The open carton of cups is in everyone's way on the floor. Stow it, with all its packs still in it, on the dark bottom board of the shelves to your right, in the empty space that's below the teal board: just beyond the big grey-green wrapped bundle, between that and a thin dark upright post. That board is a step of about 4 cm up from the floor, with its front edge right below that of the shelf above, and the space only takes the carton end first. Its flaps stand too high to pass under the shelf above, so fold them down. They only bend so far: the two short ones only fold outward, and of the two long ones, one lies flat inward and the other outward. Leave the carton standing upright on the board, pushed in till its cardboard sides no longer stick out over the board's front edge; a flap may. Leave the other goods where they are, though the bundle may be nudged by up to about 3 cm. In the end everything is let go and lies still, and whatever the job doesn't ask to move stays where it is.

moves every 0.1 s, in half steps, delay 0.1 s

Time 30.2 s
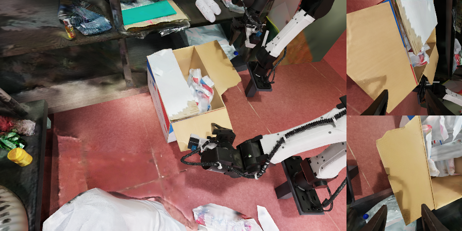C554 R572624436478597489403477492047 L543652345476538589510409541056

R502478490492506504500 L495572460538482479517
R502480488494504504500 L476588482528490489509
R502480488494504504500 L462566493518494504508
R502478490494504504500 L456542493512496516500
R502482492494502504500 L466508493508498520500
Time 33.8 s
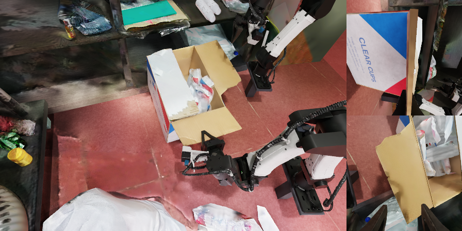C554 R573621434475596486403474496047 L536657349470514594495401513003

L490458516494494494498
L490452514496494496498
L488456512
L488458512
L486460510
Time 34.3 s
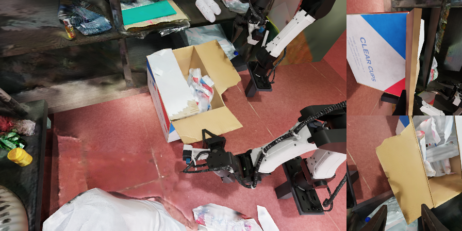C554 R573621434475596486403474496047 L536656350469518593492402517003

L486460510
L486460510
L486460510
L486462508
L486464506
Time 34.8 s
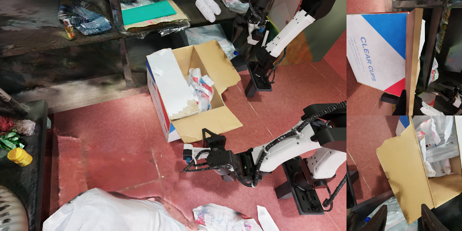C554 R573621434475596486403474496047 L537655350468520593491402518002

L486464504
L486466504
L486466502504500504498
L488468502504500504498
L490468500506500504498
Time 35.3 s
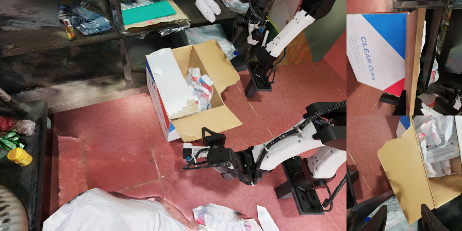C554 R573621434475596486403474496047 L536655351468521592490402518003

L492474498506502506498
L494478496504502506498
L494480498504502508498
L498482500502504510498
L500484500502504510498
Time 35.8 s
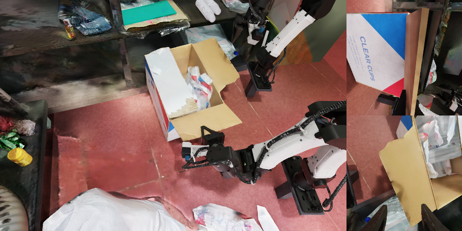C554 R573621434475596486403474496047 L535653352467520592487402517003

L500486500502504510497
L500486500502504508497
L500488500502502508497
L502490498502502506497
L502492498
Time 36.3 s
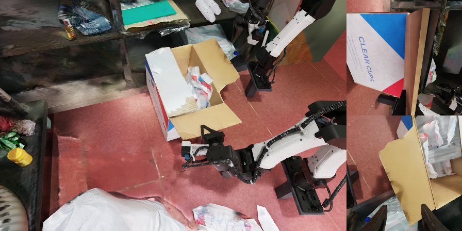C554 R573621434475596486403474496047 L535652352468519593489402517003

L502494498
L502496498
L502496498
L502496498
L502498498
